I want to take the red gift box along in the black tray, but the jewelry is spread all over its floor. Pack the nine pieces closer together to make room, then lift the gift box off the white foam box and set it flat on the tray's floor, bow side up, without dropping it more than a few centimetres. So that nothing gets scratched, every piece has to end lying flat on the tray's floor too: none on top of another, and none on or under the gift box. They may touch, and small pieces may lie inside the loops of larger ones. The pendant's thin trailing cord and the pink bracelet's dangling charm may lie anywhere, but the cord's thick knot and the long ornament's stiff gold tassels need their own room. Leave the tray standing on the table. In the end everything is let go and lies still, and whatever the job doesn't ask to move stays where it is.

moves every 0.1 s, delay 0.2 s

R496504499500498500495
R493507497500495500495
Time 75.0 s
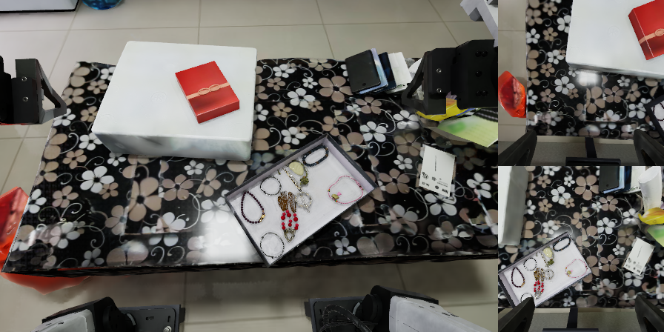C562 R566567312498587549600500504094 L430569306497589546600500508094

R485515494501489500492
R476518492503483500492
R467519490506478501492
R464518491507475501492
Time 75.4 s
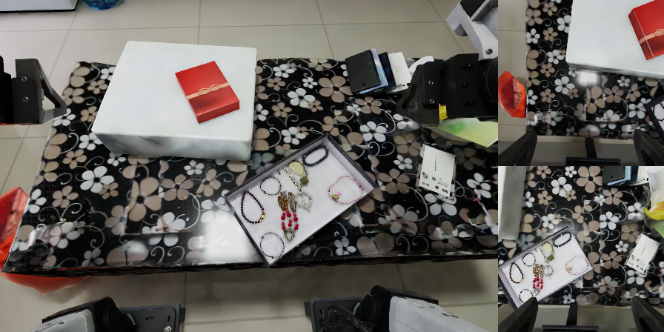C562 R564573310496589545600501507086 L430569306497589546600500508094

R472511496508480501492
R471512497508479502492
R469515497508478502492
R472513496506480502492
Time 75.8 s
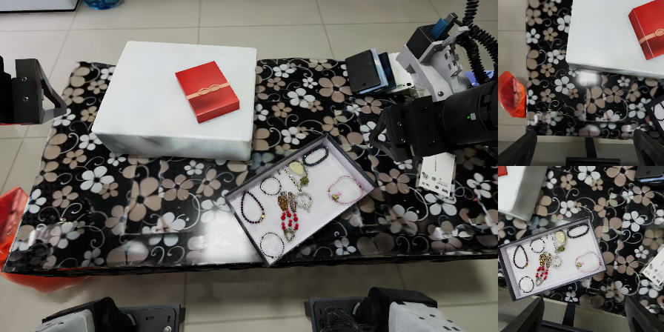C562 R555581306486589544596501527075 L430569306497589546600500508094

R470513495506479502492
R469514496507478503492
R472513495507481503492
R471514494506480503492
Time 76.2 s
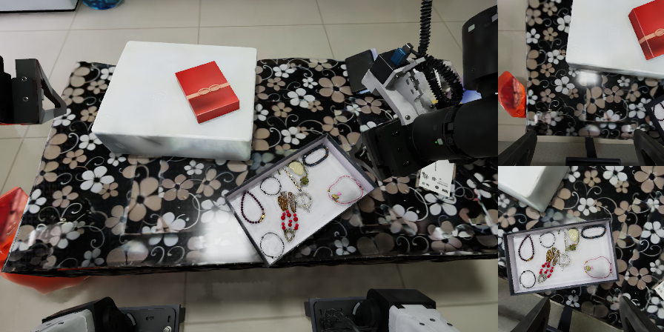C562 R548589303478588541589502545063 L430569306497589546600500508094

R468515495507478503492
R471512495506480503492
R470515494506480504492
R468515494507479504492
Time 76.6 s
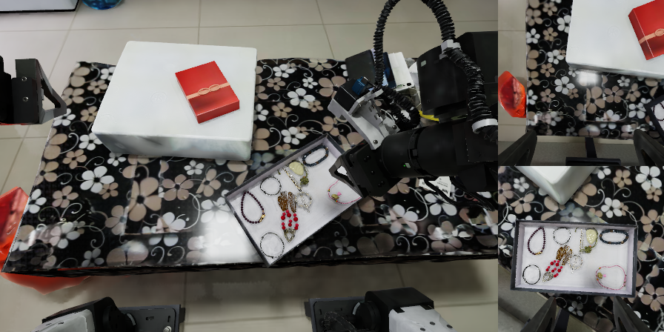C562 R540597300469588536579502561052 L430569306497589546600500508094

R471513494506481504492
R470514494506480505492
R468515495506478505492
R471514494505481505492
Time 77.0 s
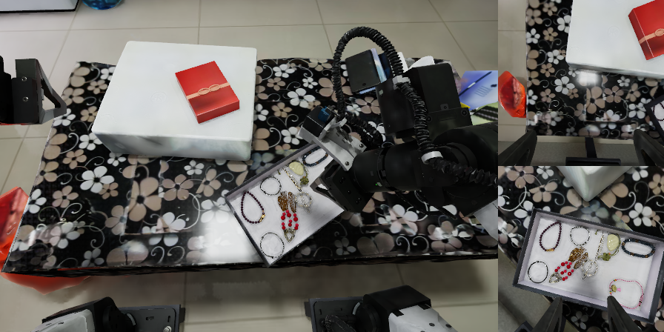C562 R532604297463587531567502574041 L430569306497589546600500508094

R469516493504479505492
R467519494504478505492
R470518494503481504494
R469520493502480505500
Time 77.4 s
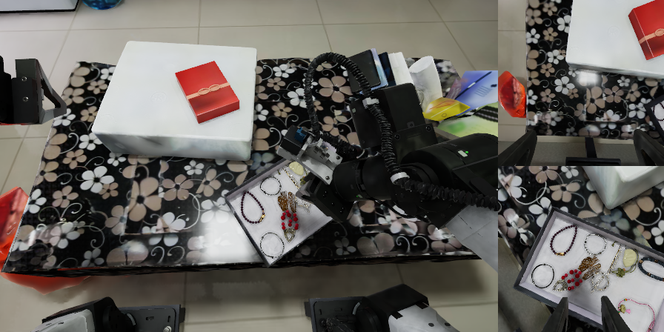C562 R525610294456586525552501586029 L430569306497589546600500508094

R467520494503479505500
R471518494502481505500
R470518492502480505500
R472515494502481506500
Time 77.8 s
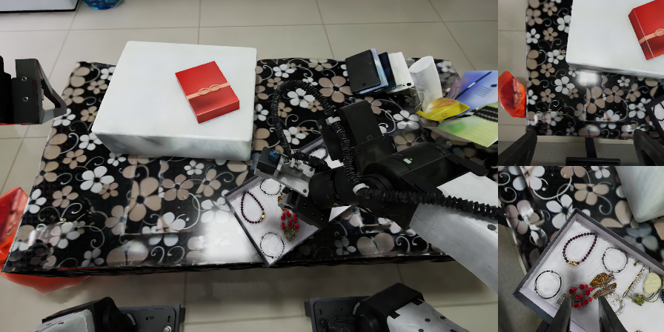C562 R517618292451586516535502594026 L430569306497589546600500508094

R474514493502483505500
R480515494501487505500
R484513495501490505500
R486513496501492504500
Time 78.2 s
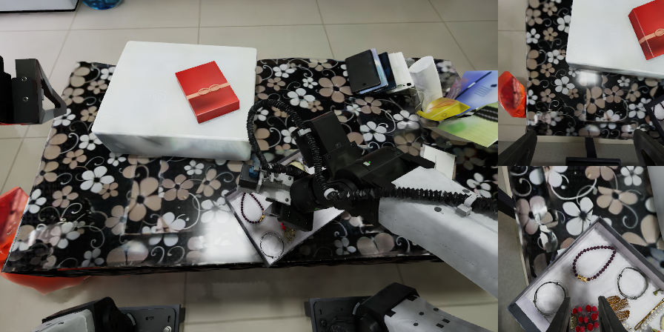C562 R511624290448585509519502598026 L430569306497589546600500508094

R487512495500492504500
R490510496500494504500
R492509496500495504500
R494508496500496504500
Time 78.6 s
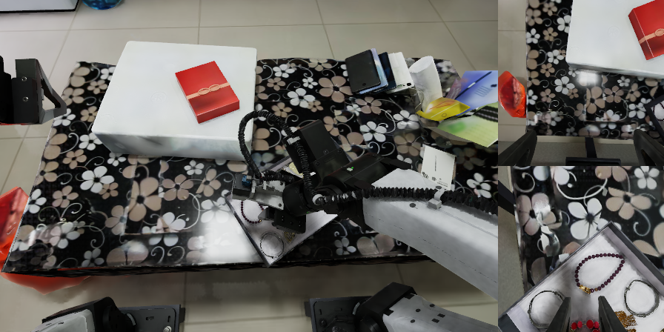C562 R508629289447585506514501599026 L430569306497589546600500508094

R494508496499496503500
R494508496499497503500
R494506496499497503500
R495504495499497503500
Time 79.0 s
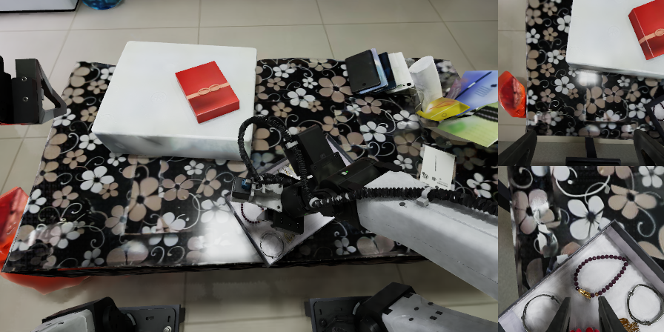C562 R508632290446584506513500599026 L430569306497589546600500508094

R494501495499497503500
R495501494498497503500
R495501493498497502500
R496501493498497502500
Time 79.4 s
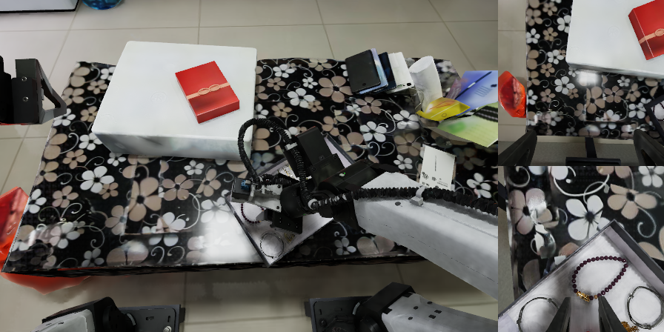C562 R507633290446584507513500599026 L430569306497589546600500508094

R496502493498497502500
R496502494498497502500
R496501494498497502500
R496501494498497502500
R496501494498497502500
R496501494498497502500
R496501494498497502500
R497501494498498502500
R498501495
R499501497
R499500499
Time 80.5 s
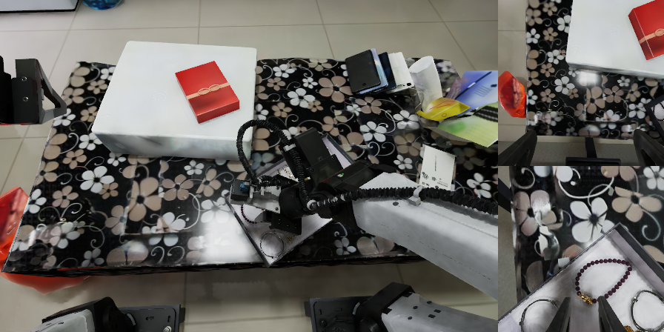C562 R507633289445583505511501599026 L430569306497589546600500508094

hold
hold
R494497501501497502500
R489494503502494503500
R491503500501496501500
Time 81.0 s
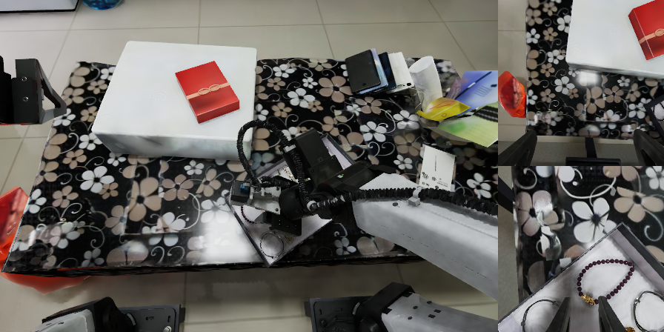C562 R507633289445583505510501599026 L430569306497589546600500508094

R494509499501499499500
R497512500501501499500
R500515500500503498500
R502516502500503498500
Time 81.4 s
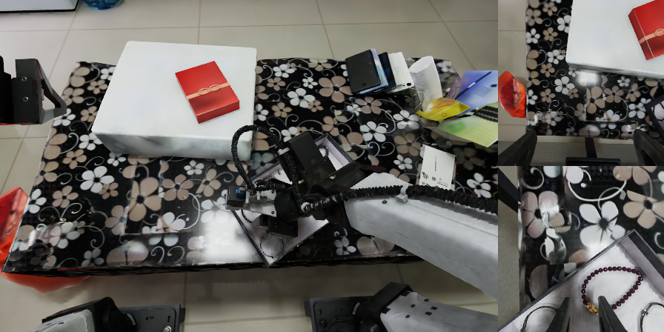C562 R504635287444583502505502600026 L430569306497589546600500508094

R501513504501503498500
R501510505502503499500
R501509505502503499500
R502509505501504499500
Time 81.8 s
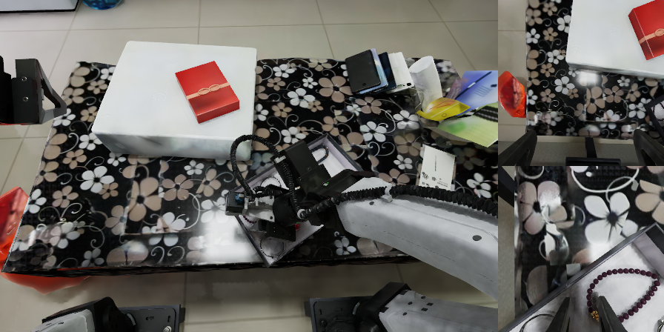C562 R504639286444583500505503600026 L430569306497589546600500508094

R502508505501504498500
R502505505501503498500
R502503505501503498500
R501501503501502499500
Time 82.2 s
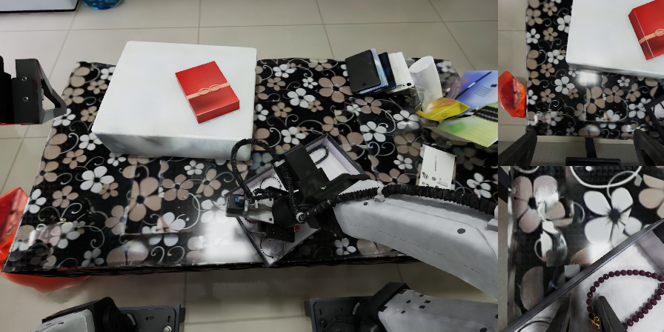C562 R504642286444583501505502600026 L430569306497589546600500508094

R500500502501501500500
hold
hold
hold
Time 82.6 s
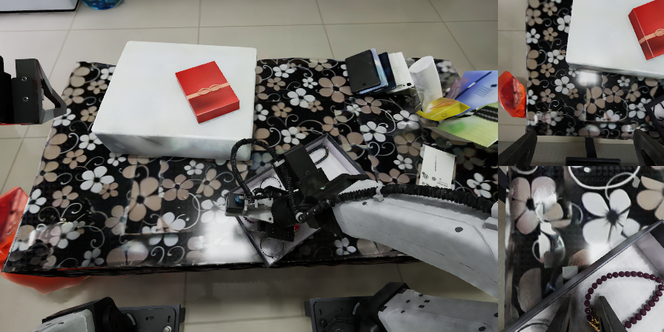C562 R504642287443582502505501600026 L430569306497589546600500508094

hold
R502503501499503498500
R503505502499505497500
R503504502500505497500
R504504502500504497500
R502502502500502498500
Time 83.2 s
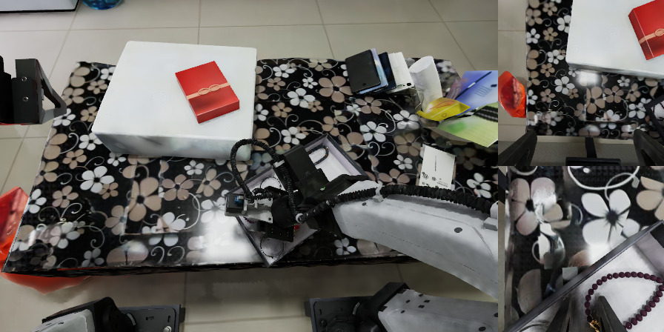C562 R504642286443582502506502600026 L430569306497589546600500508094

R500500502501500500500
R500500502
hold
hold
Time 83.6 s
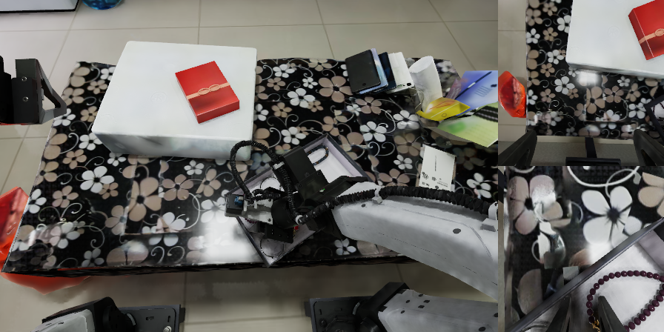C562 R504642286444583502507502600026 L430569306497589546600500508094

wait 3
R501501501500500499495
R501501501500500499495
R501501501500500499492
R501500501500500500492
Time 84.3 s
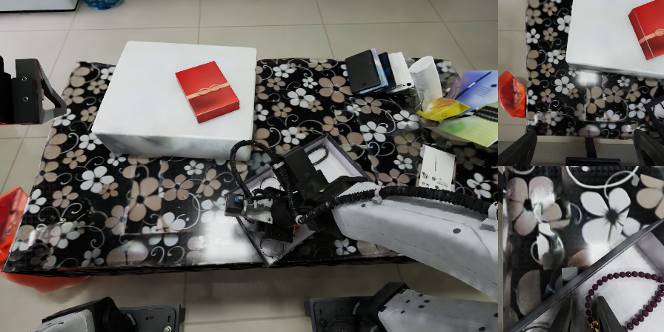C562 R504642286444583502507502600023 L430569306497589546600500508094

R501500501500500500492
R501500501500500500493
R501500500500500500494
R501500499500500499495
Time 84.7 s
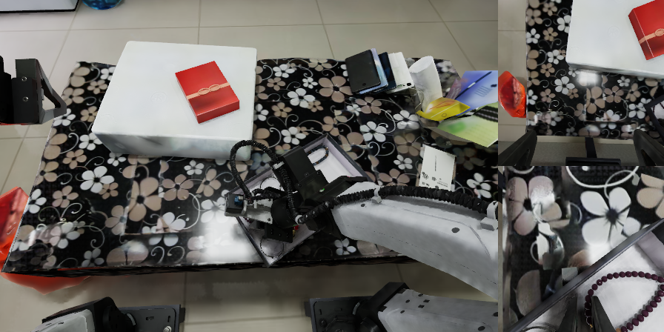C562 R504642287444583503507502600012 L430569306497589546600500508094

R501501499500500499495
R501501499499500499495
R502501499
R502501499
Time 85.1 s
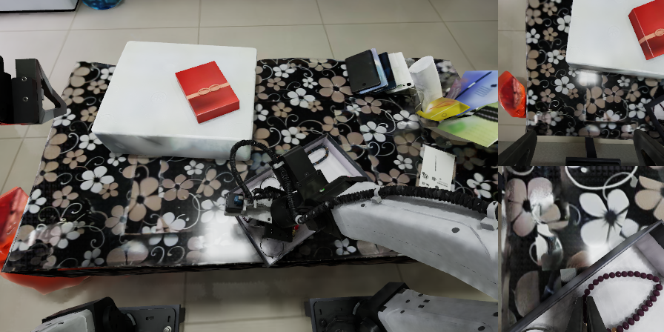C562 R503642287443582503507501600004 L430569306497589546600500508094

R502501499499500499506
R502486499
R502471499
R503457501500502499500
R504446506501505500500
R510456509501511500500
R519472510498517499500
R527487512497523497500
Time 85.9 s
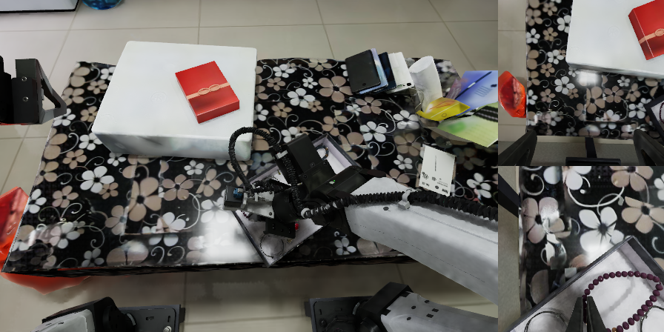C562 R503632288442582505508500600004 L430569306497589546600500508094

R529492516497527498500
R529494517498529498500
R531497517498530498500
R530497519499531499500
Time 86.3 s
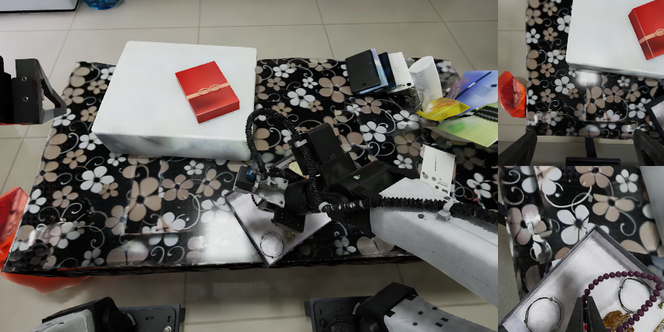C562 R509627292445582515527501596004 L430569306497589546600500508094

R530496521500531499500
R529495523501531500500
R529493526503531500500
R529492527504532500500
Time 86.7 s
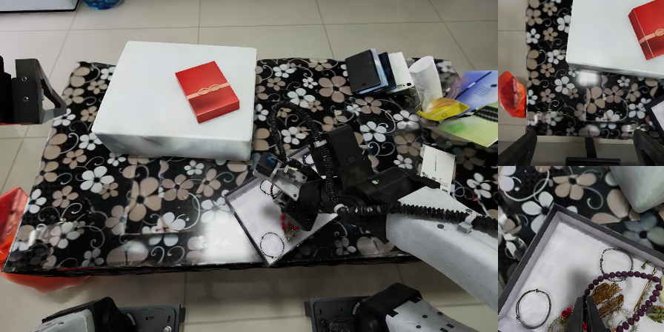C562 R517629296452584526552504585004 L430569306497589546600500508094

R529491527505532500500
R529491528505532500500
R530491528505533500500
R530491529505533500500
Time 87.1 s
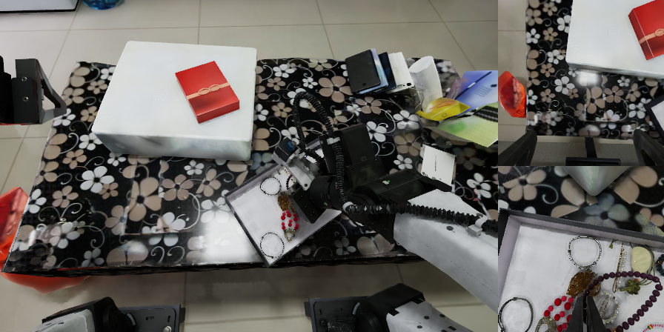C562 R525629302462585537573504568004 L430569306497589546600500508094

R531491529505533500500
R530491528505531500500
R529492528505530500500
R522496525505524500500
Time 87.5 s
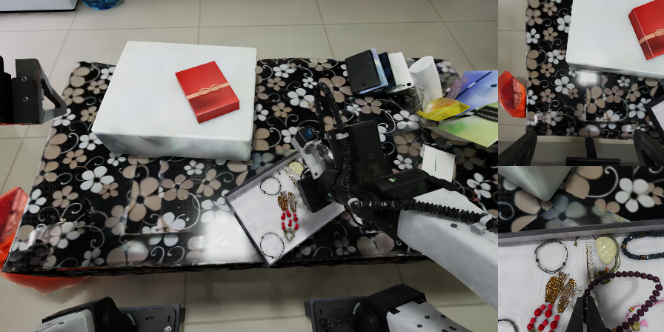C562 R532629307474585546589503545004 L430569306497589546600500508094

R517498523506519500500
R513499520507514499500
R510497517507511499500
R509500513506508499500
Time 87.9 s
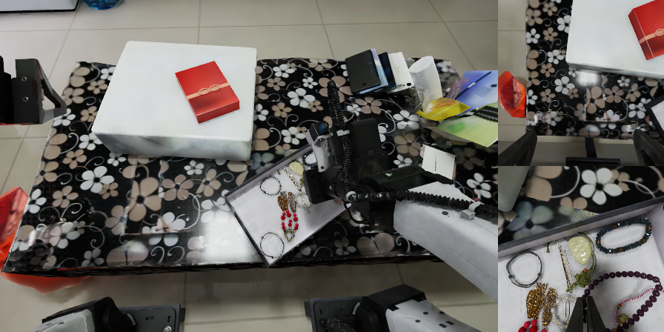C562 R537631311483586549596503527004 L430569306497589546600500508094

R508502510505507499500
R507504509504506499500
R507504509504505499500
R507503509504505499500
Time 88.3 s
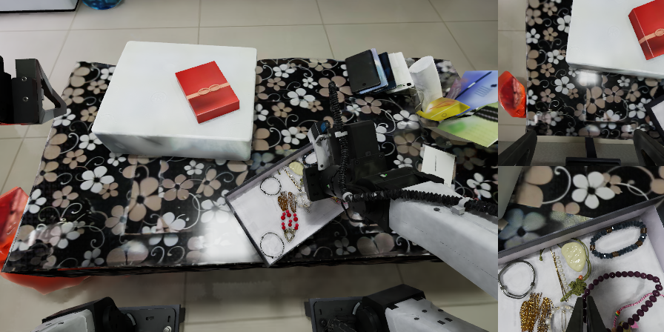C562 R538633313485585551597503523004 L430569306497589546600500508094

R507500509505505499500
R507498508505505499500
R507496509505505499500
R507495508504505499500
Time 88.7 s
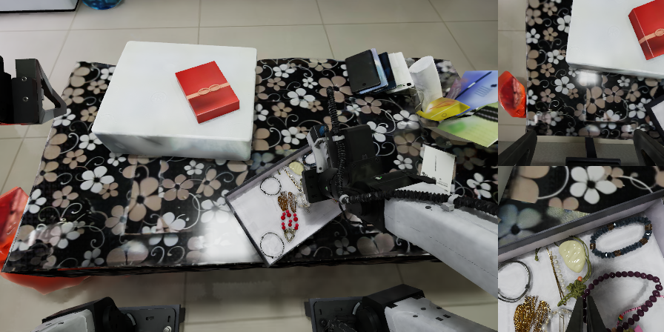C562 R538635313486585551597503523004 L430569306497589546600500508094

R507495508504504499500
R507495508504504499500
R507495508504504499500
R506496507503504499500
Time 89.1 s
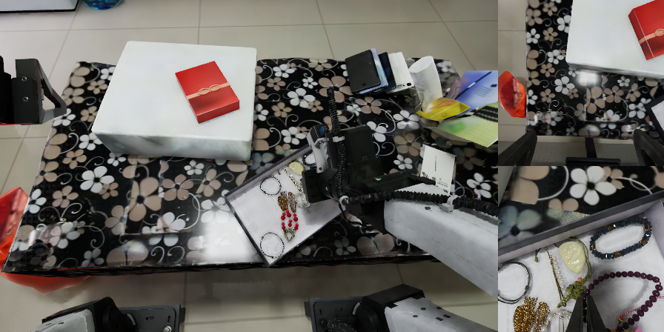C562 R538635313486585551597503523004 L430569306497589546600500508094

R506496507503504499500
R506496507503504499500
R506495507503504499500
R506495507504504499500
R506495507503504499500
R506495507503504499500
R506495507503504499500
R506495507503504499500
R506495507503504499500
R505495507503504499500
R504495506503503499500
R502496505503502499500
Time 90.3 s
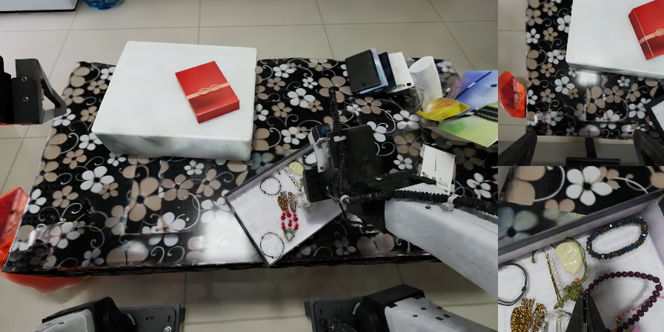C562 R539636314487584552598502521004 L430569306497589546600500508094

R501496505
R501496504
R500497503
R500497503
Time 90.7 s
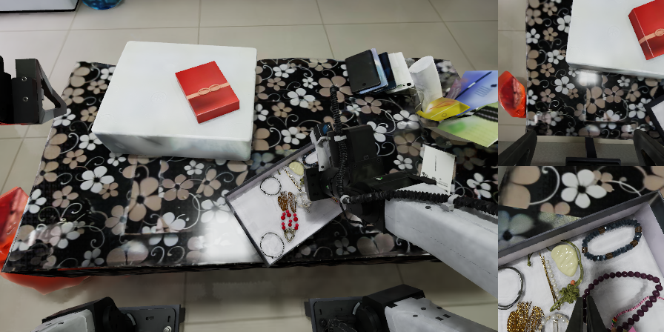C562 R540635314488584553598501520004 L430569306497589546600500508094

R500497503
R500497503
R501498505502498501500
R501500508502496502500
R504504510502496502500
R503508510502495502500
R499505508502494502500
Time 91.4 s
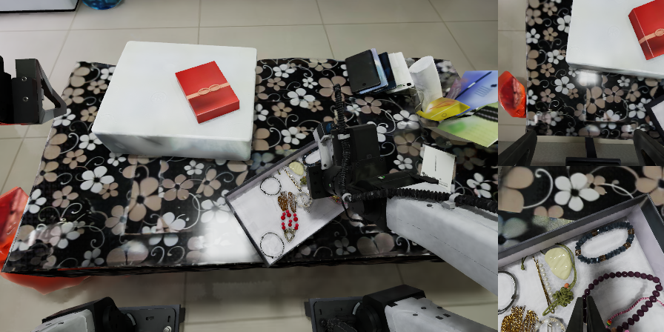C562 R542636316490584554598501518004 L430569306497589546600500508094

R495506505502494502500
R493507502502494502500
R493510500501495502500
R494510499501496502500
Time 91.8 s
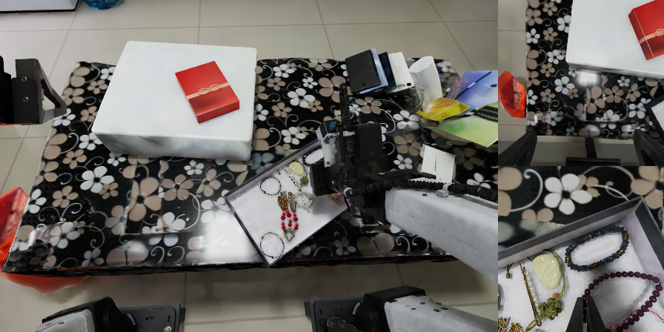C562 R544638318489583555598501518004 L430569306497589546600500508094

R494508500501496502500
R494505501501496502500
R494502501501496502500
R497502499501498501500
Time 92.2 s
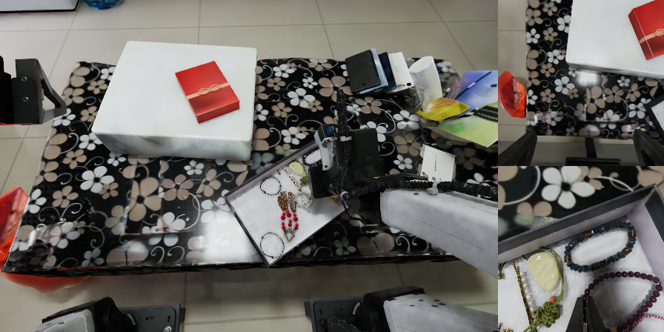C562 R543641318489583554598501519004 L430569306497589546600500508094

R500502498500500500500
R500503497
R499502498
R499502498
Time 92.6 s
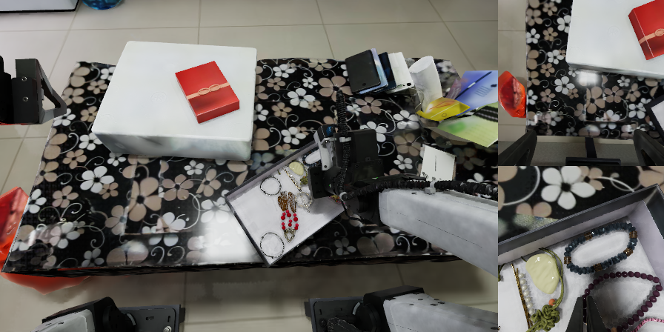C562 R543641318489583555598501519004 L430569306497589546600500508094

R499502498
R499502498
R499502498
R499502498
R499501499
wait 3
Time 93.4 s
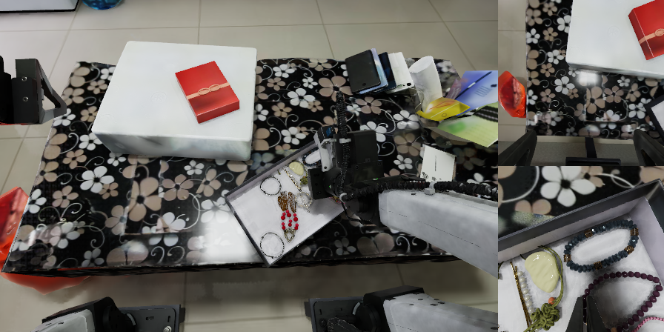C562 R543642318489583555598501519004 L430569306497589546600500508094

R499500500500499500514
R499500500500499500512
R499500500500499500507
hold
hold
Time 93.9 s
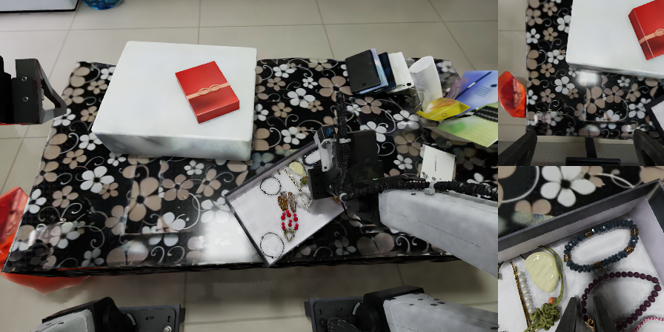C562 R543642318489583555598501519016 L430569306497589546600500508094

hold
R499487500
R499473500
R498461498498498500500
R497451499498497500500
R495461493494493499500
R495478483488489497500
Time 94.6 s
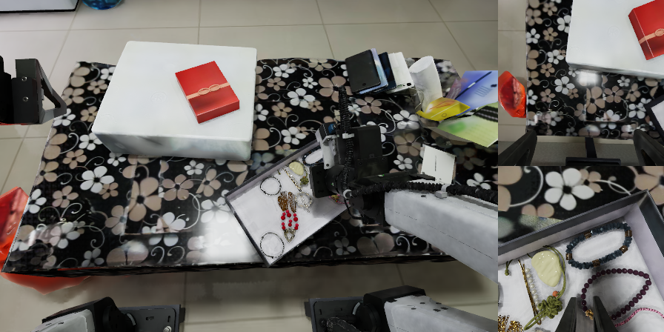C562 R543636318489583555598501519016 L430569306497589546600500508094

R492492473482485495500
R490495470480483495500
R489496470479481494500
R488498468478480493500
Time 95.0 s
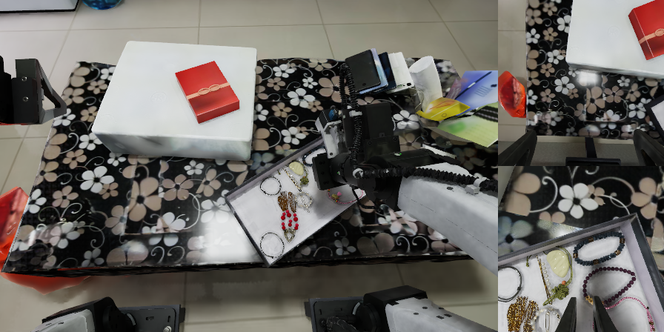C562 R543629317487587548596499527016 L430569306497589546600500508094

R488499468479481493500
R489498469481482493500
R493504474485486495500
R495508479488490497500
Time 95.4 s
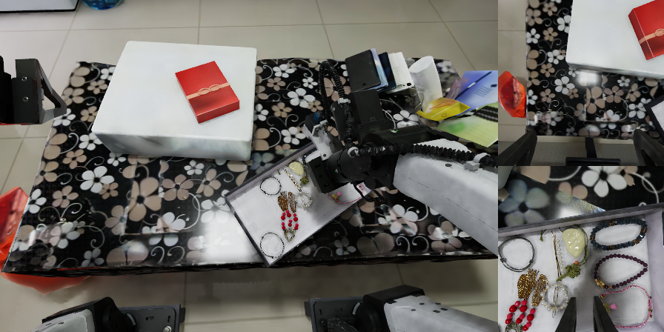C562 R540629311487594531591498542016 L430569306497589546600500508094

R498510484491493498500
R497508486493495499500
R497508487494496499500
R497509487494497499500
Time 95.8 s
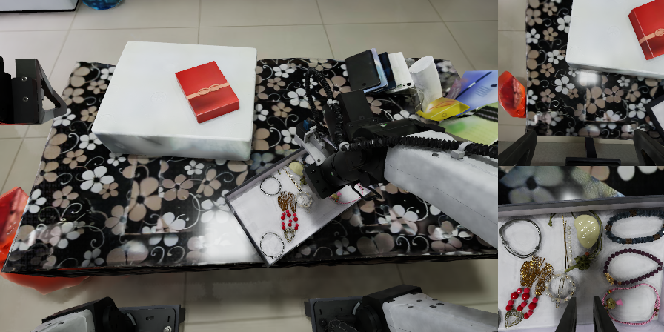C562 R539631308488597523587499549016 L430569306497589546600500508094

R498512487494497499500
R499512489495497500500
R498511491497498500500
R498507493498498500500
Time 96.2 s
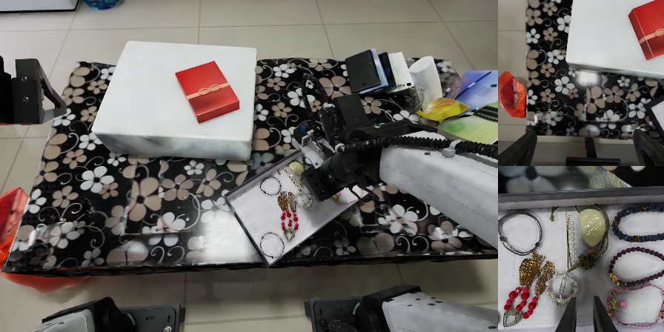C562 R538634306489597520586499551016 L430569306497589546600500508094

R498504494498498500500
R498502494497498500500
R498502493497498500500
R498502493497498500500
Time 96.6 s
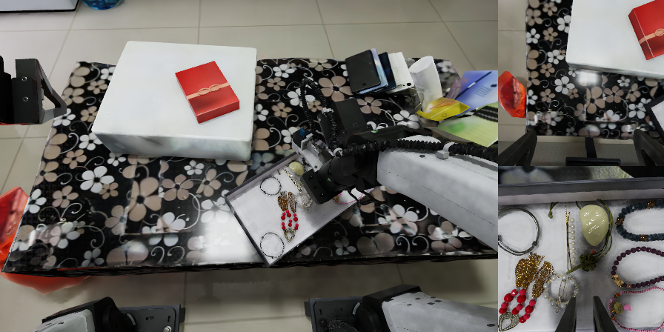C562 R539635306489597520586499551016 L430569306497589546600500508094

R498501493497498500500
R498501493497498500500
R498501493497498500500
R498501493497498500500
R498501493497498500500
R498501493497498500500
R499501493497499500500
R499501494
R500501495
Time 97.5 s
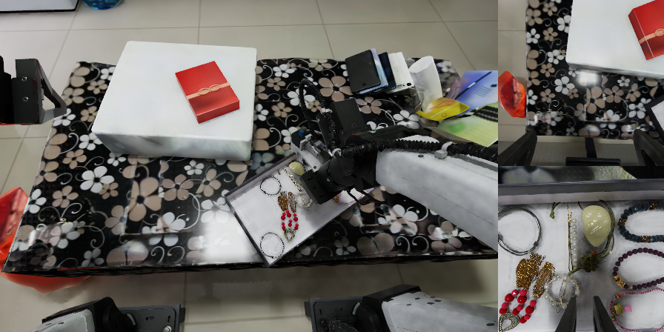C562 R538635306489597520586499552016 L430569306497589546600500508094

R500501495
R500501495
R500501495
R500501495
R500501496
R500501497
R500500498
hold
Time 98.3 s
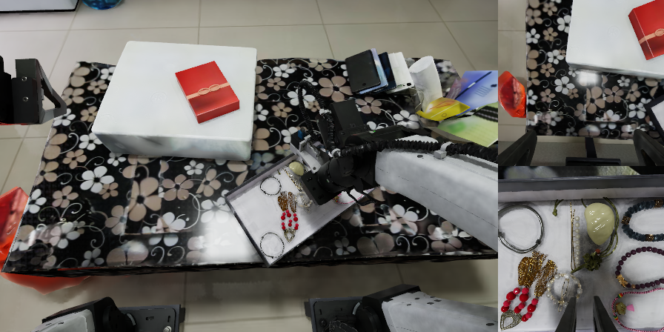C562 R538636305489598518585500552016 L430569306497589546600500508094

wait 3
R499504500500501501500
R497508501500502501500
R497509501500503501500
R498511501500503501500
R498510504502503501500
